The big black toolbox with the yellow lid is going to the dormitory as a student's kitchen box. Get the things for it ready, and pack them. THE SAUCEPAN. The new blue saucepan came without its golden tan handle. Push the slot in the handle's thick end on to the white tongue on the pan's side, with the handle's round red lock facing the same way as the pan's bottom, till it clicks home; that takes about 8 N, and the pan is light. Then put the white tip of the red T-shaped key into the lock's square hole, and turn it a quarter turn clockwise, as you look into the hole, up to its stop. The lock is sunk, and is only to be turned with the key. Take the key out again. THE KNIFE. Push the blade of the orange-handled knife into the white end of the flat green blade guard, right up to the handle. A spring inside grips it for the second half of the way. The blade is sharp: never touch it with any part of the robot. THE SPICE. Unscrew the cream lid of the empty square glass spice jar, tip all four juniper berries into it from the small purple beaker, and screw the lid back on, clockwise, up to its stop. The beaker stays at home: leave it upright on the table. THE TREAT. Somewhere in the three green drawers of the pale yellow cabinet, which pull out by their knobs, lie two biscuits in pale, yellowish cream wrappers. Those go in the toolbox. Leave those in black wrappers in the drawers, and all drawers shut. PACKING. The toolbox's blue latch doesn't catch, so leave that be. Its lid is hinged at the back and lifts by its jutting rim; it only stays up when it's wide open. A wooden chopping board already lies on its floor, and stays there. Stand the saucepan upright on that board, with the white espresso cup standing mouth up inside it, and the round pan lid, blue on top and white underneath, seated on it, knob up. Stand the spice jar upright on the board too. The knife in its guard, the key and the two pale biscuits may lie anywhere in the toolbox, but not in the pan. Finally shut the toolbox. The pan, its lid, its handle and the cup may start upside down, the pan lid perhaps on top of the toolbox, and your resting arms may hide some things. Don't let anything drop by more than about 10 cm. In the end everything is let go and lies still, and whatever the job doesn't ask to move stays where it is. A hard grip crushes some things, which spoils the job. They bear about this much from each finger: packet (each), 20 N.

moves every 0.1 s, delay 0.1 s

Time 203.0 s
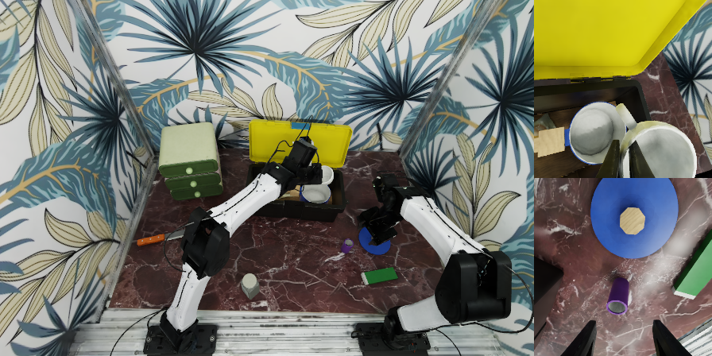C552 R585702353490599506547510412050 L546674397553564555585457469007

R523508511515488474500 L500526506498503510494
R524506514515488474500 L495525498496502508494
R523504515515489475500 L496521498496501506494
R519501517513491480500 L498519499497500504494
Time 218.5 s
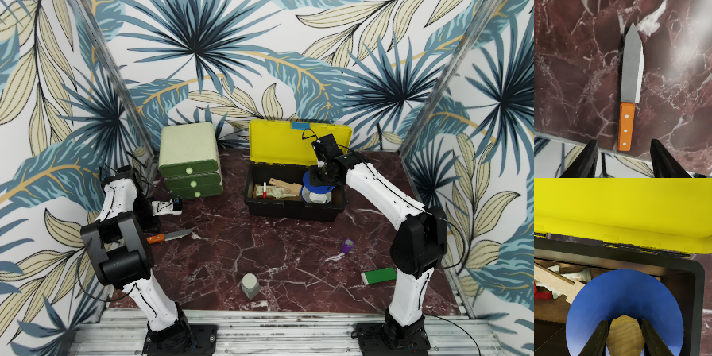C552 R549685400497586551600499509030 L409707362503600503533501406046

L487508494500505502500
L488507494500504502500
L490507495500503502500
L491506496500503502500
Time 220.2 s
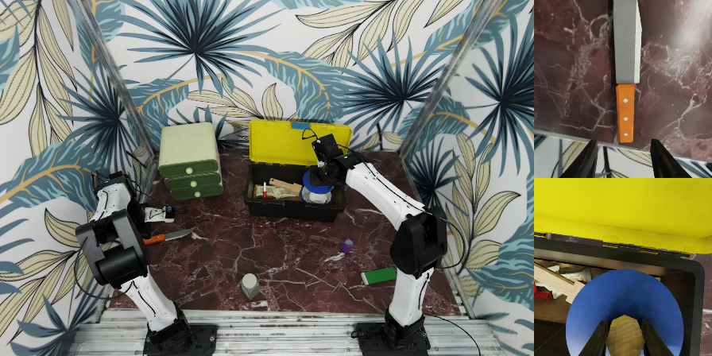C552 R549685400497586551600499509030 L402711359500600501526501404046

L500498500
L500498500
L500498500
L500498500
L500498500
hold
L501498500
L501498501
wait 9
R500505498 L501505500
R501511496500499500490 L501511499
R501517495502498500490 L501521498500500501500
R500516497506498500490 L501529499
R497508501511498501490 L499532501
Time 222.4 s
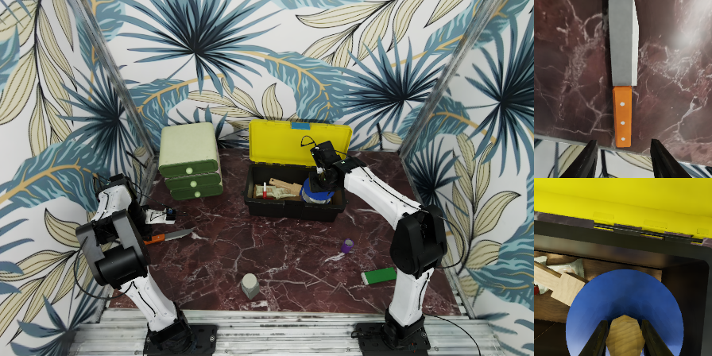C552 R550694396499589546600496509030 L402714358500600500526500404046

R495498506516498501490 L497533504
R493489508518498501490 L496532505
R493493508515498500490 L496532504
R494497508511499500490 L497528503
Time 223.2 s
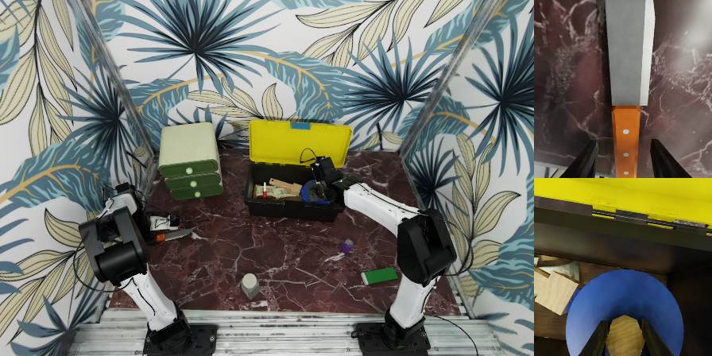C552 R549700397498581558599495510030 L402724359498600504526504404046

R499502501 L500514497
R499503499 L500514496497499500500
R499503497 L500514496497499500500
R499503495 L500512497497499500460
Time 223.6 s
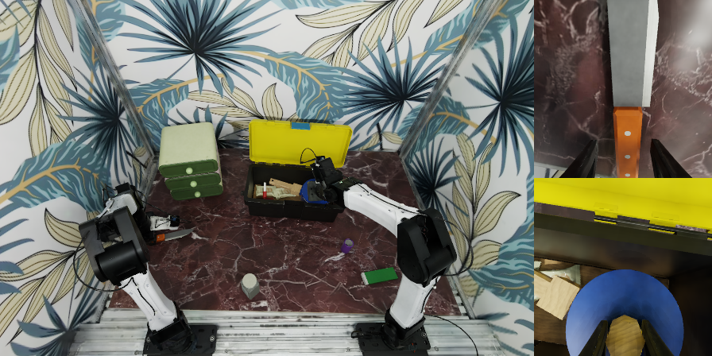C552 R549700398497580560599496510030 L402725359498600503526504404046

R499502493498500499490 L499507499498499500460
R499502492 L499498500500499500476
R499503491497499499490 L499492500500499500480
R499503491496499499490 L500484500500500500480
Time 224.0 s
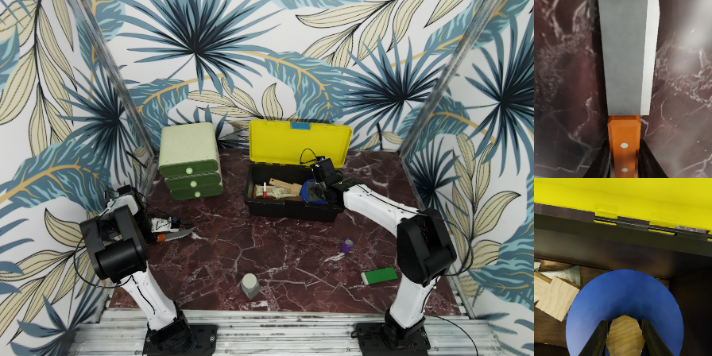C552 R549700398497579561599496510030 L402727358499600502527502404021

R499503491495499499490 L500476500500500500480
R499504492493499500490 L500471500
R499505492491499500490 L499468502
R499505493490499501490 L500473501
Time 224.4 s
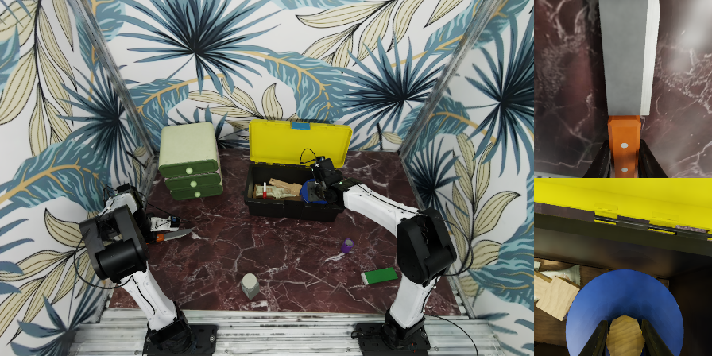C552 R549700397498580560599496510030 L402725358500600500527500404021

R499505496490499502490 L500477501
R498505496491499502490 L500482500
R497505496491499503490 L499483501
R497505496493499502490 L499483502
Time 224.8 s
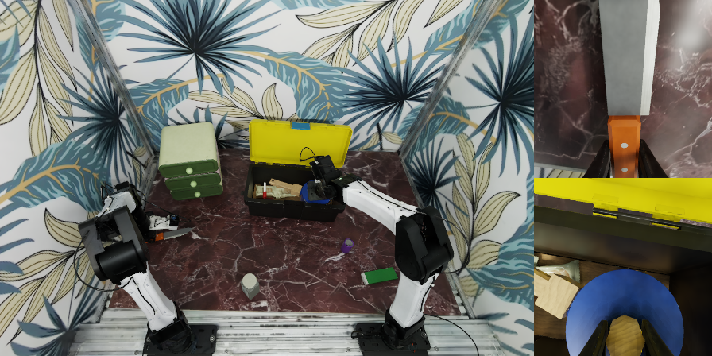C552 R549700397497583555599496511030 L402722358500600499527499404021

R497505497494499502490 L499483503
R497505497495500502490 L499485503
R498505497495500502490 L499490502
R498505497496499501517 L500497500
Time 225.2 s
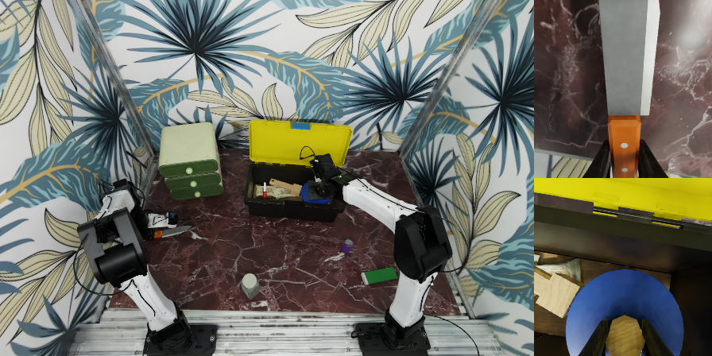C552 R549700397497585553599497511030 L402719358499600502527502404021

R498506497497499501517
R498505497498499500515
hold
hold
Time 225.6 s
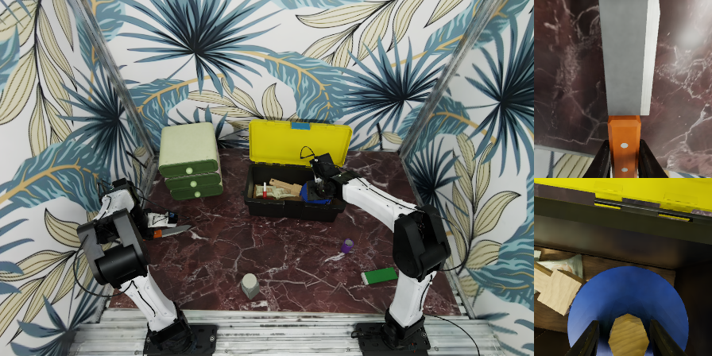C552 R548701396495586551599499511045 L402718358499600502527502404021

hold
R501494500
R501486500
R501477500
R501469502
R500466504
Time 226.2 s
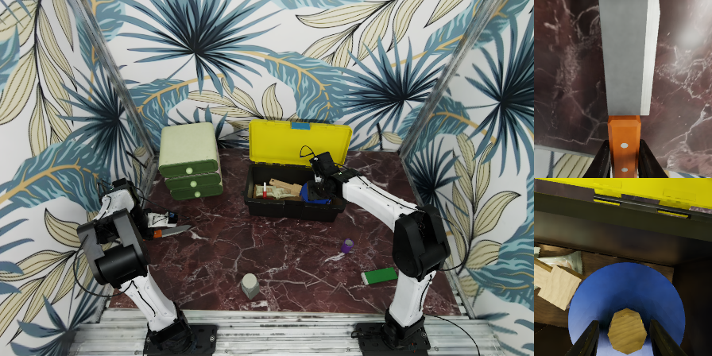C552 R549699395496588548599498512045 L402718358499600502527502404021

R501468503
R501475502
R501477501
R500478502503500501500
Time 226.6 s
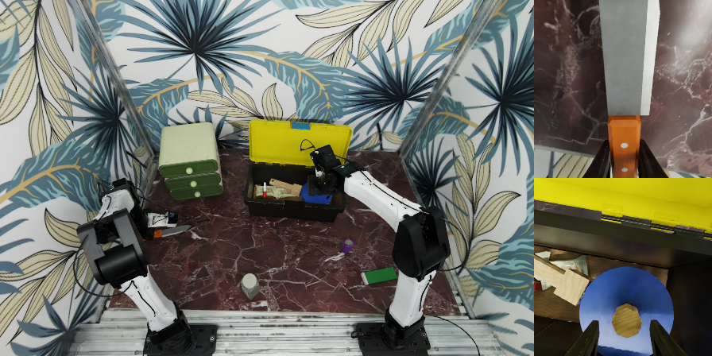C552 R548694396496588548599498512045 L402718358499600502527502404021

R500476503504500501500
R500475504504500501500
R500475504504500501500
R500475504504501501500
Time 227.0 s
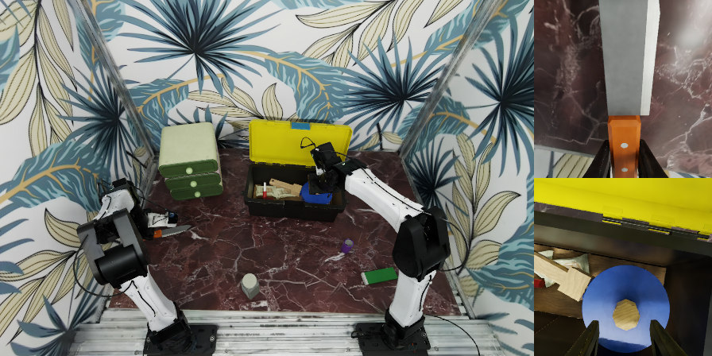C552 R548691395496588547599498512045 L402718358499600502527502404021

R499479504504501501500
R500483504504500501500
R500487504504501501500
R500488504504501501500
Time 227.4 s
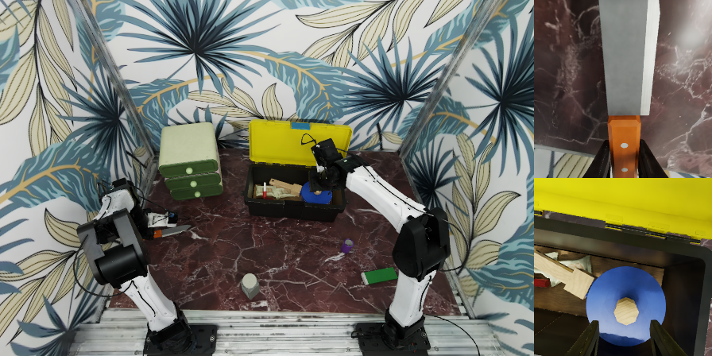C552 R548688395496588547599498512045 L402718358499600502527502404021

R499487504505500501500
R500487505505501501500
R500488505505501501500
R500488505505501501500
R500488505504501501500
R501489504504501501500
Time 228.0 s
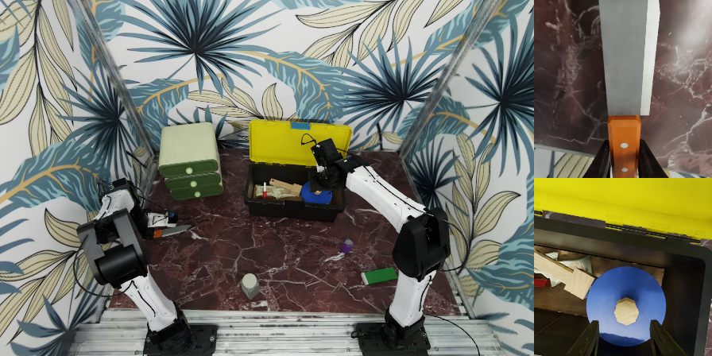C552 R548688396496588547599498512045 L402718358498600502527502404021

R501490503503500501500
R501493501
R501495499
R501497499
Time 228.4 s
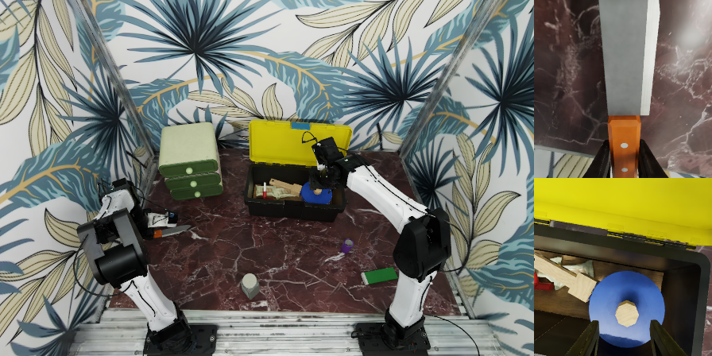C552 R548686396495587549599499512045 L402718358499600502527502404021

hold
hold
hold
hold
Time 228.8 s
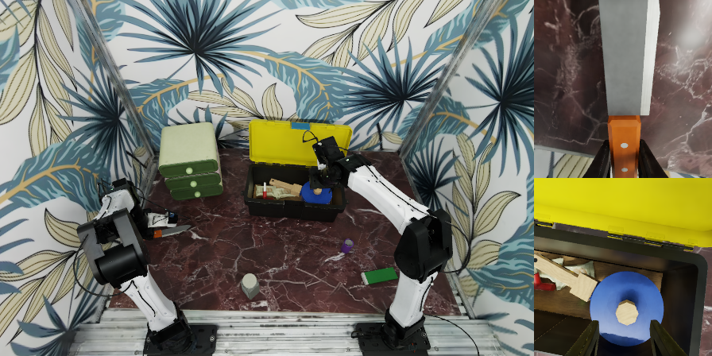C552 R548685396495586550599499512045 L402718358499600502527502404021

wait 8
R500507499
R500512499
R501521499
R502527499
R501529501
R500528503502500500500
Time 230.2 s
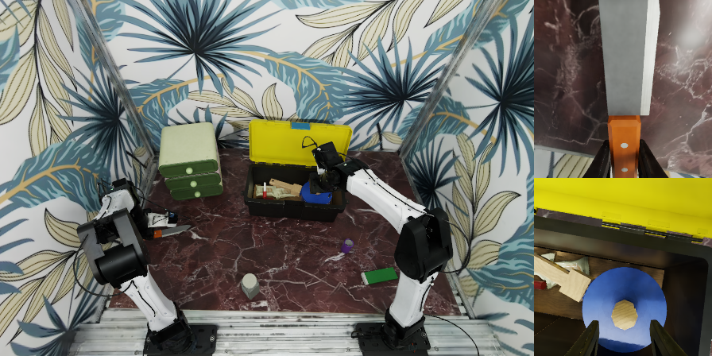C552 R549692395496587548599498512045 L402718358499600502527502404021

R498523504
R497520504
R497515504
R498513503
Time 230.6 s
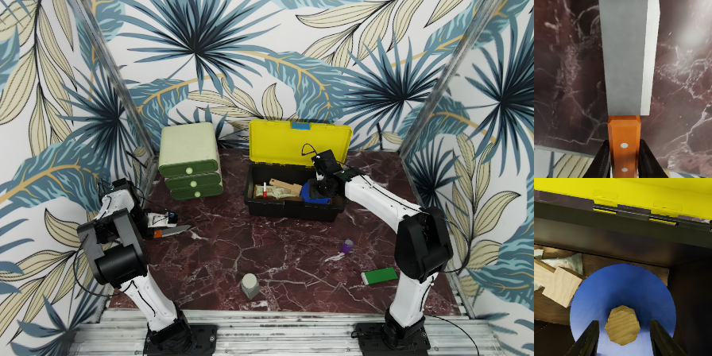C552 R549698396496587549599498512045 L402718358499600502527502404021

R499511502
R499510501
R499509500
R500510499
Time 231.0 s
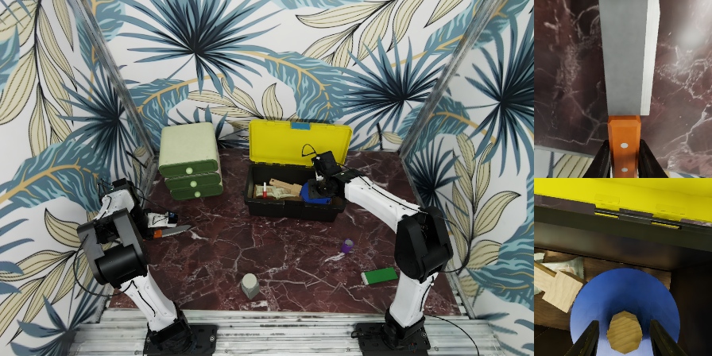C552 R549698396495586551599499512045 L402718358499600502527502404021

R500510499498500499460
R500510498498500499460
R500510498498500499471
R500509498498500499471
